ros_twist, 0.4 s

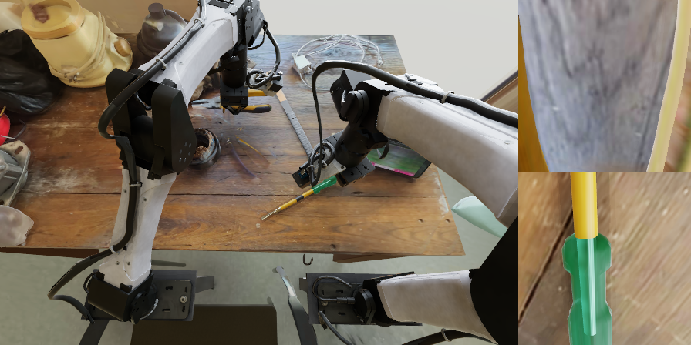R 264 -177 53, -3 3 -100, 88 48 -1, 48. L 472 60 44, 6 7 -100, -100 -5 -6, 59. Camera 54 -14 559, 38 1 -92, 2 -100 -1

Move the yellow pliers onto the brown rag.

right_twist: {linear: {x: -0.020, y: -0.004, z: -0.068}, angular: {x: 0.00, y: 0.00, z: 0.02}}
right_gripper: {position: 0.048}
left_twist: {linear: {x: -0.007, y: 0.007, z: -0.051}, angular: {x: 0.01, y: 0.03, z: 0.00}}
left_gripper: {position: 0.018}
